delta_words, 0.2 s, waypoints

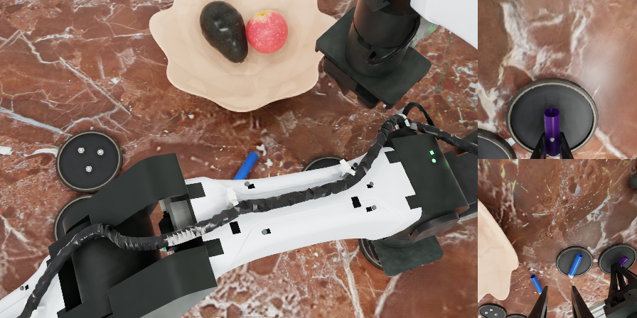R 131 585 299, 1 100 -1, 70 -2 -71, 23. L 178 695 156, 13 99 3, 32 -1 -95, 13. Camera 718, -1 94 35, 100 1 0

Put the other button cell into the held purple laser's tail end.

R tipaway 0 open 1 L right 1 down 2 away 2 tipaway 0 close 6
